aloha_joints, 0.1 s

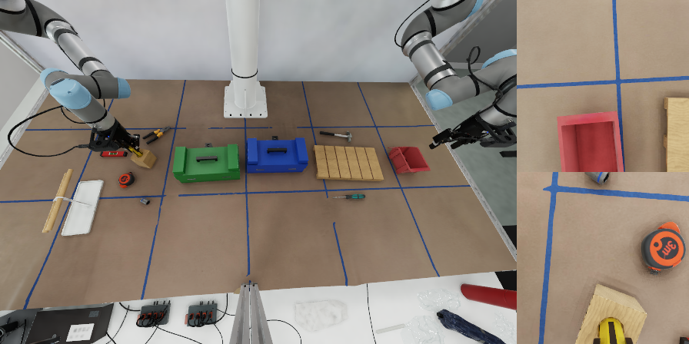R joints 53 -95 114 -78 123 43, 411 -502 123, -1 0 -100, 7 -100 0, 25. L joints -89 -91 -95 -90 -133 -2, 510 807 241, 3 4 -100, -6 -100 -4, 88. Camera 856 -3 807, -42 7 -91, 6 100 5
[-1.550, -1.592, -1.660, -1.563, -2.325, -0.038, 1.00, 0.921, -1.655, 1.991, -1.369, 2.143, 0.748, 0.28]

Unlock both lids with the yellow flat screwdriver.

[-1.550, -1.592, -1.660, -1.563, -2.325, -0.038, 1.00, 0.929, -1.655, 2.006, -1.388, 2.147, 0.740, 0.00]
